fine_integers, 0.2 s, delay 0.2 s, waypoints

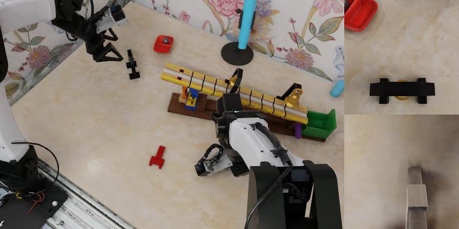R 349 -131 15, 25 -22 -94, 66 75 0, 29. L 436 352 119, 50 -41 -76, -66 -75 -2, 87. Camera -7 -140 714, 46 30 -83, 54 -84 -1
34855,-13095,1541,9989,26335,-1716,2928,43553,35217,11939,25771,-9831,9553,8727

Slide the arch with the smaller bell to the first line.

34856,-13112,1628,10012,26284,-1813,0,43534,35084,11005,25681,-9745,9315,8832
